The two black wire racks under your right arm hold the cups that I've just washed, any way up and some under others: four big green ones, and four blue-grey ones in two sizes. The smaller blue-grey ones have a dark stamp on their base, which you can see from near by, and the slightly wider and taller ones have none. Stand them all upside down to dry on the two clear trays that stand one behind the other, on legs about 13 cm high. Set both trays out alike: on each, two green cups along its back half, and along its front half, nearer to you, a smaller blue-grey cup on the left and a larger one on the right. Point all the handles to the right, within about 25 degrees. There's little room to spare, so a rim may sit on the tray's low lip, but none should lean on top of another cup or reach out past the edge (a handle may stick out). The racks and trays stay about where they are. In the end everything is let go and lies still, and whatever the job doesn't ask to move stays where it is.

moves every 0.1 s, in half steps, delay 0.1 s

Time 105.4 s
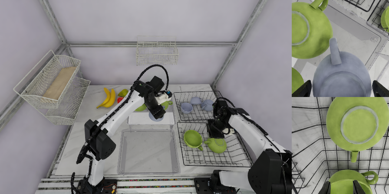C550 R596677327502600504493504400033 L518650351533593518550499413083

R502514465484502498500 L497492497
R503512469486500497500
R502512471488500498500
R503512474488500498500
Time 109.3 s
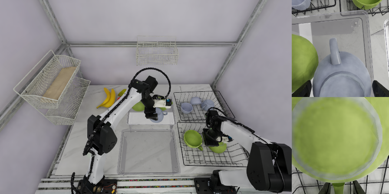C550 R596694321508600498492498400033 L518655351545590499491504401083

L500518496488502498490
L500518496488502498490
L500518496488502498490
L501518496488502498490
L501518496488502498490
L499518497488502498490
L499518497488502498490
L499518497490502498490
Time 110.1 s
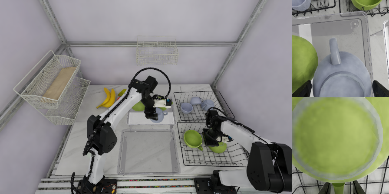C550 R596694321508600498492498400033 L518655351545589499491504400083

L499520497490502498490
L499520497490502498490
L499520497489502500490
L499520497489502500490
L499518497490502498490
L499518497490502498490
L500518496490502498490
L499518497490502498490
L499518497490502498490
L499518497490502498490
R500500500500500500467 L499518497489502500514
R498500499500500500467 L499518497489502500510
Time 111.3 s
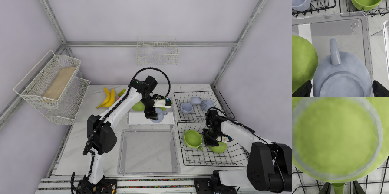C550 R596694321508600498492498400033 L518655351546589499491503400083

R498500499500500500487 L499518497491502501509
R500500500500500500490 L499514497493502502500
R500500500500500500490 L499516497493502502500
R498500499500502500490 L496516499493502502500
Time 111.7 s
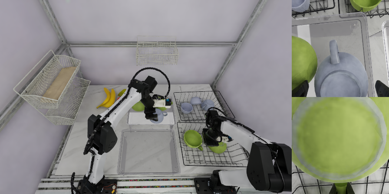C550 R596694321508600498492499400011 L519656351547588497490502400091

R499470508 L490494498
R500438517 L484472498496500500500
R500410530 L474456495496498499500
R501390539 L466454487494496498500
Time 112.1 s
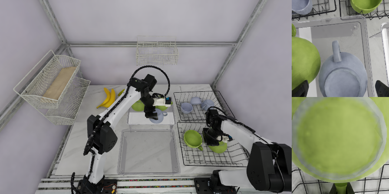C550 R596692321508600497492497400011 L519653351548588498490503401091

R499392532503500499490 L449456470493490495460
R497398518 L438444460495484490460
R495414507494494500490 L428436448500478483460
R495428502494490500490 L429432450502474477477
